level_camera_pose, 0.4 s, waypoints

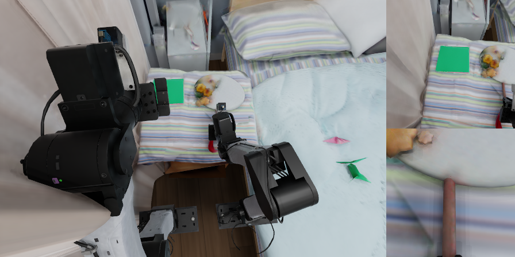R 96 766 337, -4 72 69, 100 2 4, 11. L -124 341 229, -7 65 76, 100 0 9, 95. Camera 1008, -1 92 39, 100 2 0
R524692334496572569600502504011 L469585307493565576600500509095

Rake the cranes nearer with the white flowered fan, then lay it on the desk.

R523692335496571570600501505000 L469585307493565576600500510095
